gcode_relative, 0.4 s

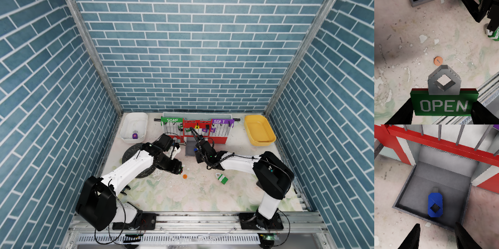R 353 -27 64, 65 22 -73, 32 -95 1, 45. L 218 114 122, 6 -42 -90, -40 -84 37, 71. Camera -126 60 893, 64 -1 -77, 0 -100 1

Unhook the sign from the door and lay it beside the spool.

T1 G91 G1 X0.0 Y0.8 Z0.1 A0.0 B0.0 C-0.2 S45.1
T2 G91 G1 X-2.6 Y18.6 Z-24.8 A11.3 B3.0 C10.5 S30.8
